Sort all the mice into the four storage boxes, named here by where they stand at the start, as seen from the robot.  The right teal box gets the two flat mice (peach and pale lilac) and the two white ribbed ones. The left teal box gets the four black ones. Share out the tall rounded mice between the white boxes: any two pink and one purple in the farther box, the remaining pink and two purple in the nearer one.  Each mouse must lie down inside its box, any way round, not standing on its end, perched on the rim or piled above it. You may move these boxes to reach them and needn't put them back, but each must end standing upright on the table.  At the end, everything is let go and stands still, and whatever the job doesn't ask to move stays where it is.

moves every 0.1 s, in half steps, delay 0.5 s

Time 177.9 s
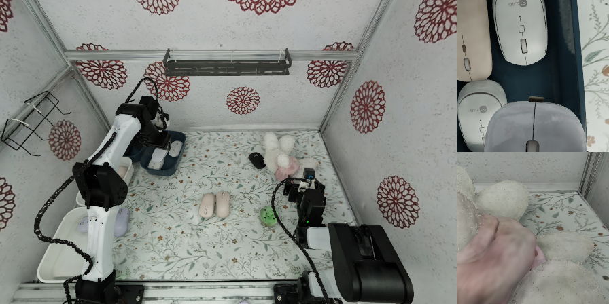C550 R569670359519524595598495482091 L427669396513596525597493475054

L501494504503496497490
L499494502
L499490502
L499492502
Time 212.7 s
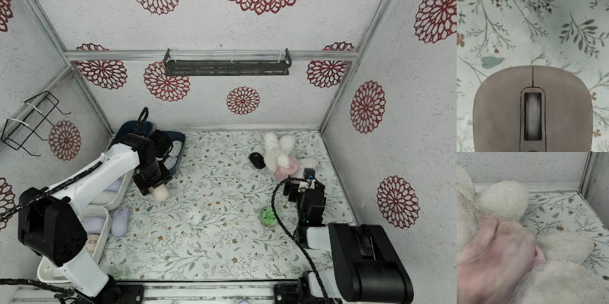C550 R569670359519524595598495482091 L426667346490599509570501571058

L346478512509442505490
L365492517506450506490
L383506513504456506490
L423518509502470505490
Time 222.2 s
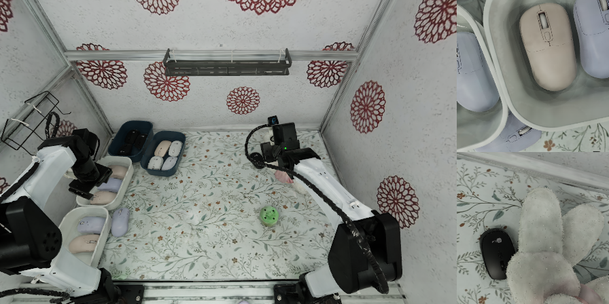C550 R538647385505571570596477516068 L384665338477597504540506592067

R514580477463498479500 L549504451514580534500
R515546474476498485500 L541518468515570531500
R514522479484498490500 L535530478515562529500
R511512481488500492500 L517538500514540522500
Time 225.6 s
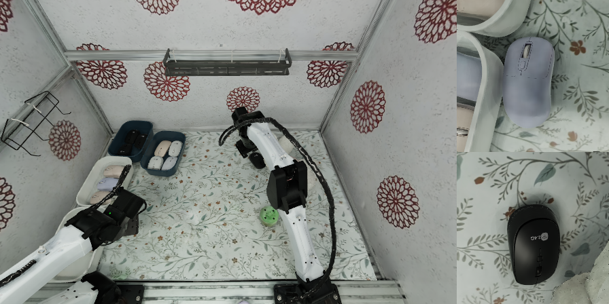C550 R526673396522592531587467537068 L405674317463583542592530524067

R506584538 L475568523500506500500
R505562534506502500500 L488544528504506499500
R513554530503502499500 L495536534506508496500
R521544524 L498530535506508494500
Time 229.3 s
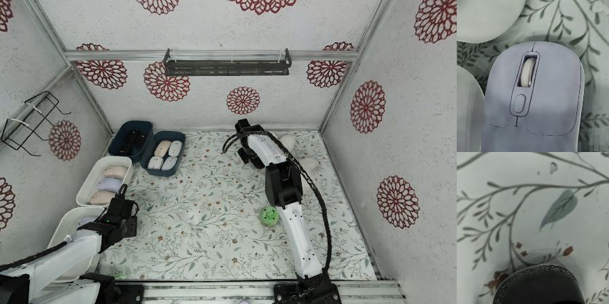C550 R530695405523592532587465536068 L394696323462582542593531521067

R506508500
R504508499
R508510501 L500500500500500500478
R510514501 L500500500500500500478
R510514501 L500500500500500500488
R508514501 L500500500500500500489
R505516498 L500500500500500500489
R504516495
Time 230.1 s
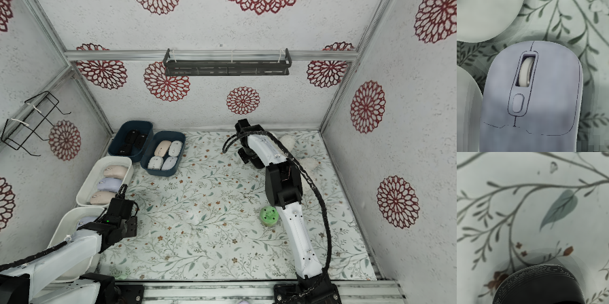C550 R530695405523592532587465536068 L394696323463582542593531521057

R504514495
R504514495
R504514495
R504514495
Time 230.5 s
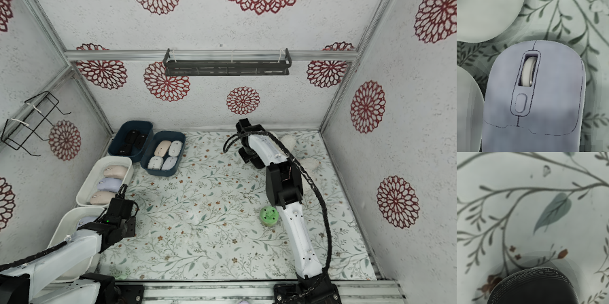C550 R530695406523592533587465536068 L394696323463583542593531521057

R504514495
R504514495
R504514495
R504514495
R504514495
R504514495
R504514495
R504514495
R504514495
R504514495
R504514495
R504514495
R504514495
R504514495
R504514495
R504514495
R504514495
R504512495
R503508497
R503506497
R503508497
R505508493
R505510491
R507510492496502499477
R505510491496502499477
R505510491494502500487
R501510490494500500487
R501510490494500500488
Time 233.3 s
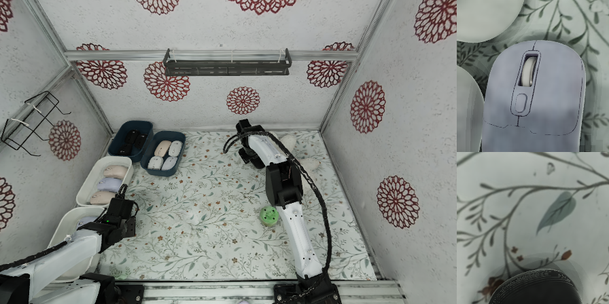C550 R531696406523592533587465536068 L394696323463583542593531521057

R486488485496500501490 L511472498
R472466478497500501490 L520444496
R449428465501500503490 L531396490
R432390459507502505490 L536356489
R435342454514502507490 L514338467502486501490
R454298456525502509490 L488342437497474501490
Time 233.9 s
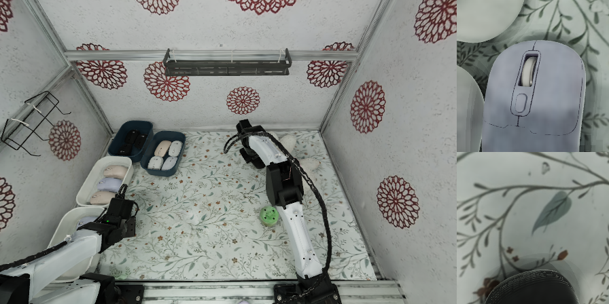C550 R531696406524591533587465535058 L394696323463583542593531522057

R452292443528504510490 L448392418492450499490
R439312426526506511490 L425438412491430495490
R409378407516506508490 L413478415494416494490
R379436399506504506490 L415488422499412491490
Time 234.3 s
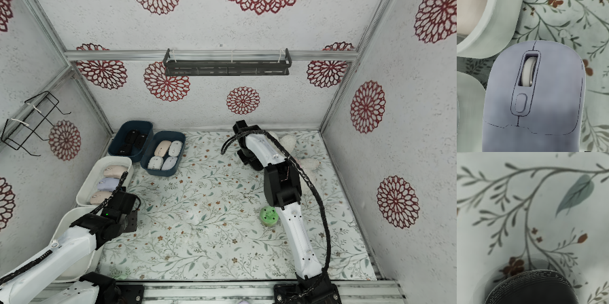C550 R525693401524593529586466538058 L402677325467582547595526519057

R371486402499504504490 L426484432510412491490
R380506412497508501490 L432478438515412493490
R416528443496512499490 L441478437517412493490
R442552471495512496490 L446478435517412493490
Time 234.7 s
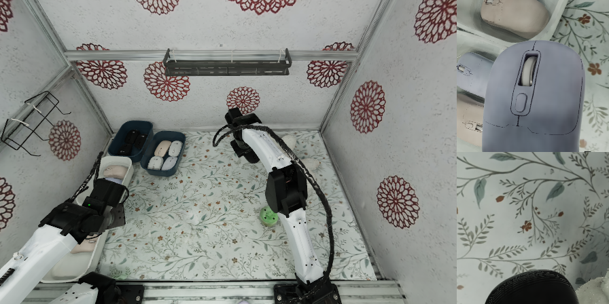C550 R516666393519589541588466534058 L395665315460585535586523545057

R477556494494512494490 L453480433518412496490
R492548504494512492490 L460482431518414496490
R497512503501508496490 L467494436516424497490
R498488499505506498490 L470506441515430499490
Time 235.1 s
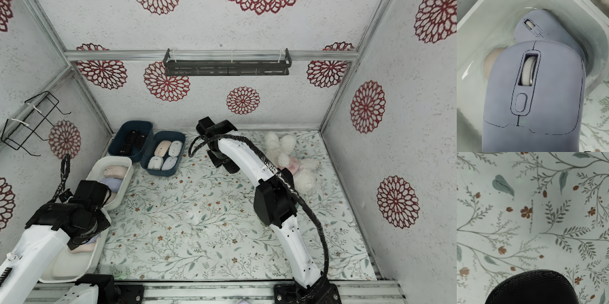C550 R492668378516591538587469539058 L384666305453587516559518579057

R502474494505504498490 L478522459511452499490
R501472496507504498490 L487540470504470499490
R501472496507504498490 L494530485502486501490
R499474497506504500490 L495512496503492503490
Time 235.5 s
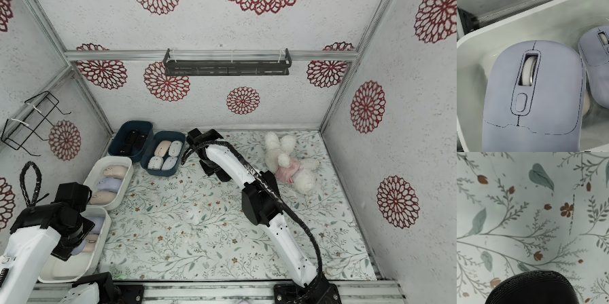C550 R489681379520593532587468537058 L377665296451587501519509598057

R499474496506502500490 L496496501505496504490
R499474496506502500490 L497494497
R499474496507502498490 L498494493
R499468497506502500490 L499494491
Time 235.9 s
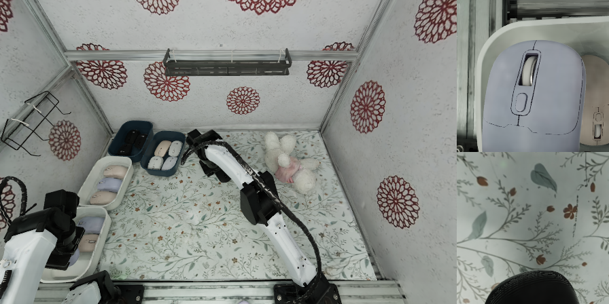C550 R489681379520593532587468537058 L375671290453588493499507600057

R498468499508502501490 L499494491
R498466499508502501490 L499496491
R499468497508502501490 L499496491
R499468497506502500490 L499496489
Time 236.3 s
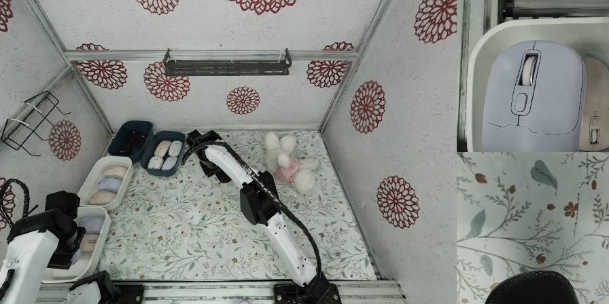C550 R490682378521593531587468537058 L374671291452588495498504600057

R499468497508502501490 L499496489
R498466499508502501490 L499496489
R498466499508502501490 L499496489
R498464499508502501490 L501496490
R498466499508502501490 L501496490
R498464499508502501490 L501496492
R498464499508502501490 L501496492
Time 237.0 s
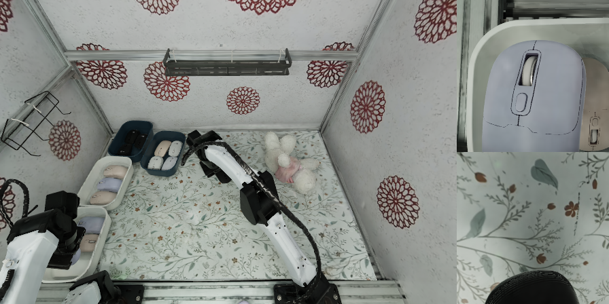C550 R490682378521593531587468537058 L374671291452588495498504600057

R498464499508502501490 L501496492
R496464499508502501490 L501496492
R498464499508502501490 L501496492
R498466499508502501490 L498496493
R498470499506502500490 L498496493
R499470497506502500490 L499496496
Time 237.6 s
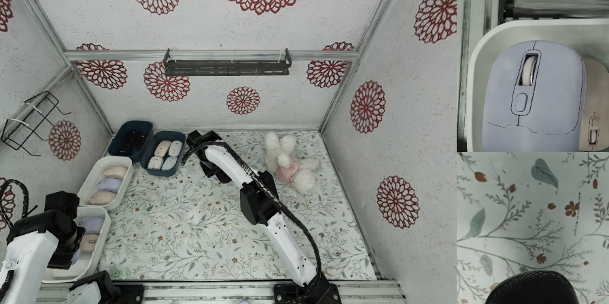C550 R490682378521593531587468537058 L374671291452588496497503600057

R498472499506502500490 L499496496
R501478498504504499490 L499496496
R501478498506502500490 L498496495
R501480498506502500490 L498496495
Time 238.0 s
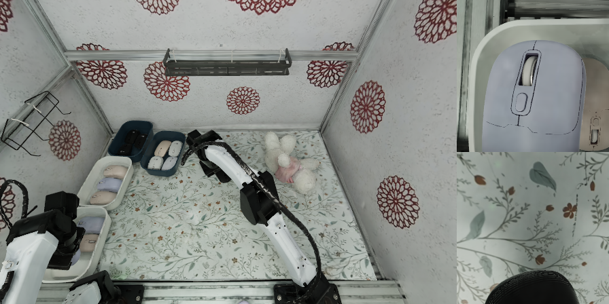C550 R490681378521592532587468537058 L374671291452588495497504600057

R499486496 L497496497
R498474499506502500490 L499496497
R496470501508502503490 L499498497
R497470501508502503490 L499498497
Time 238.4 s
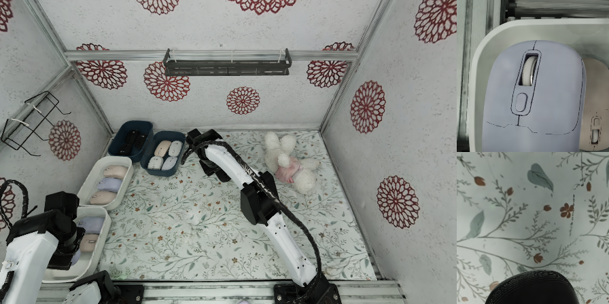C550 R490679379521592532587468536058 L374671290452588495497504600057

R497474501506502502490 L497498497
R496474499506502502490 L497498497
R495498502506502500490 L496522494490500503490
R494526504 L494546492482500502490
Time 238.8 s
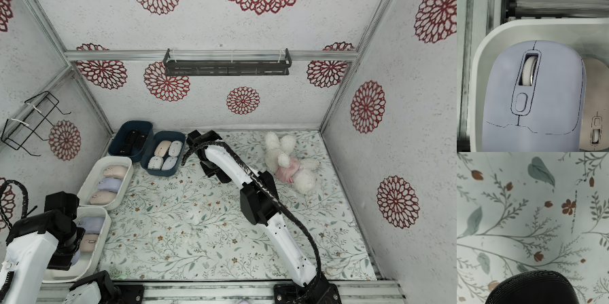C550 R490681378522592531587467537058 L374671290452588495497504600057

R494552506503502499490 L491570490476500502490
R490554511503502499490 L484574497477500505490
R486530516506502502490 L483550505489502507490
R487534514 L478540509497502509490
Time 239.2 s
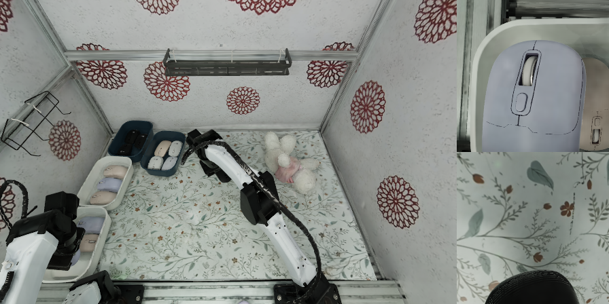C550 R490681378521592532587467536058 L374671290452588495497504600057

R489532509503502499490 L475532512503502510490
R489526509 L476536509499502508490
R491522507 L479532505497502508490
R492512506 L480524508500504506490
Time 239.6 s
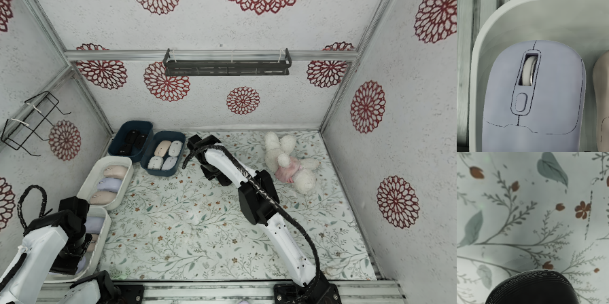C550 R490689379523593530587467537058 L375684287455587481497520598057

R492500506 L481520506500504506490
R492496504 L482516504500504506490
R495498502 L484516503498504506490
R495498502 L484516503496504505490
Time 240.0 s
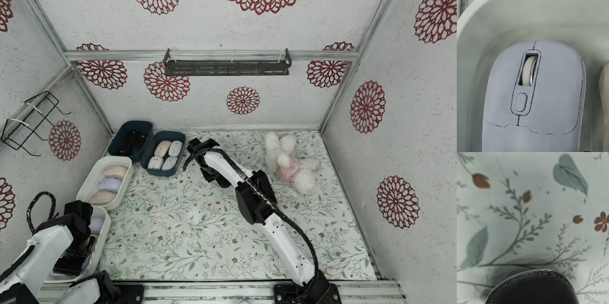C550 R489695380524593529587466537058 L373689288454587481496519598057

R495498502 L485516501496504505490
R496498501 L485512499497504503490
R496498501 L490506499
R497498501 L493504495
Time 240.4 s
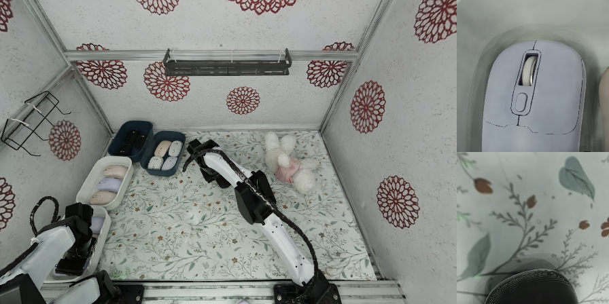C550 R489695380523593530587467537058 L371693288453586483496517598057

L498502495495502502490
L498502495
L498502495
L496502494
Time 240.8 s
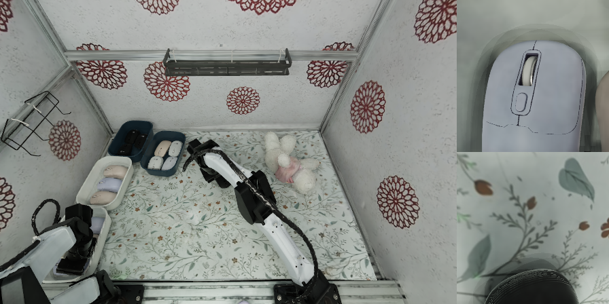C550 R489695380523593530587467536058 L370694289452586483496517599057

L496502494
L498502495
L498502495
L498502495
L498502495
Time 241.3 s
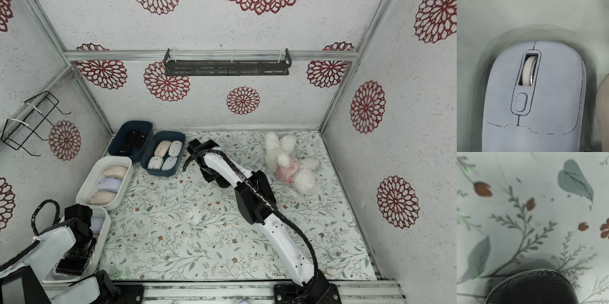C550 R489695380523592530587466536058 L370695289452586483496517598057

L498502495
L498502495
L498502495
L498502495
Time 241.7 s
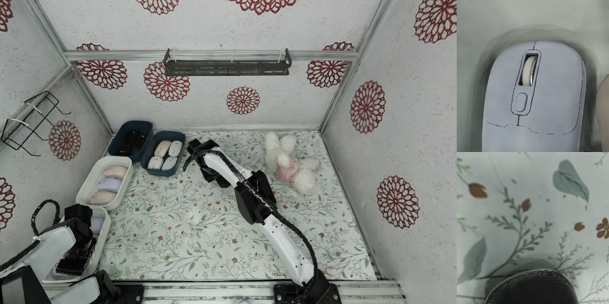C550 R489695381524592531587466535058 L370695289452586483496517598057

L498502495
L498502495
L499502497
L499502497
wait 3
R500500500498500499520 L501500498498502499514
R500500500498500499520 L503500499498502499509
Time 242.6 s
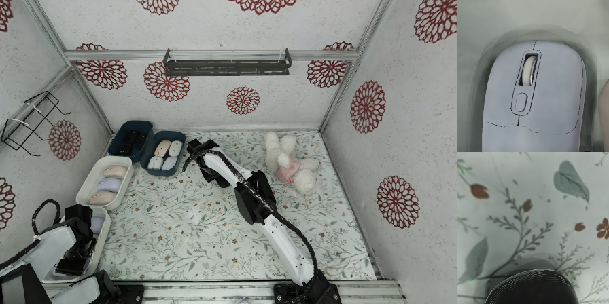C550 R489695381524592531587466535058 L369695288451585482496518598057

R501500498498500499515 L503500499499502497506
R505504493 L503502497
R505504491 L503502497
R505504493
R505506491
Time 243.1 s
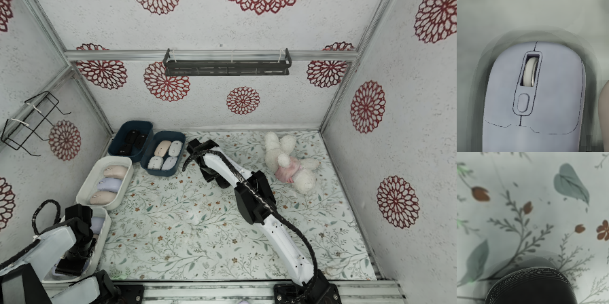C550 R488694382523592532587466535076 L369695289450585483496518598067

R508474488498500499500 L511472498
R510444482502500501500 L522444499
R516392472507500505500 L535396497
R521342463512500508500 L544360502
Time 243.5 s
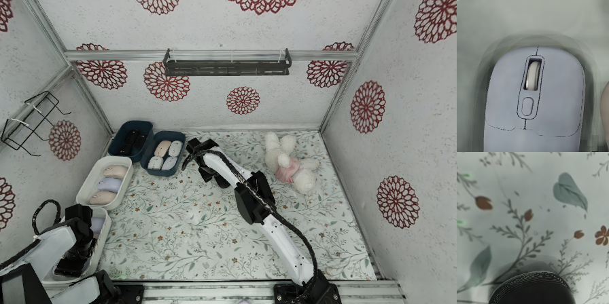C550 R488694382523592532588466535076 L369695289450585482497518598065

R544312454520504515508 L565352501501500498520
R568312445525510519508 L585362493495502496520
R611366437524518521505 L615406504494510494511
R632412442526526524500 L632440516496516494500
R656454453527534526500 L644472531499520496500
